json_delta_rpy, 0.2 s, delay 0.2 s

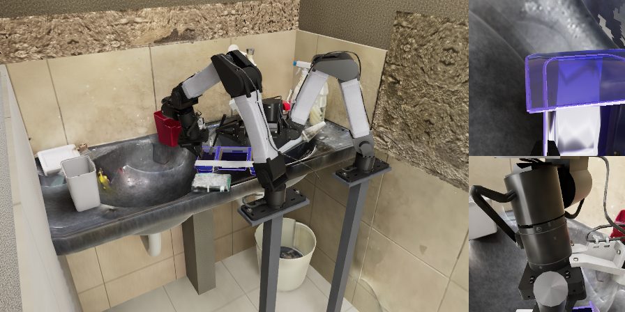R 288 215 148, 58 81 -6, 81 -58 0, 8. L 352 267 39, 7 -25 -97, -62 -77 15, 3. Camera -682 735 663, 75 -45 -49, -51 -86 0

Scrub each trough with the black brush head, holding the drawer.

{"right": {"position": {"x": 1.0, "y": 1.5, "z": -5.1}, "grip": 0.00}, "left": {"grip": 0.00}}
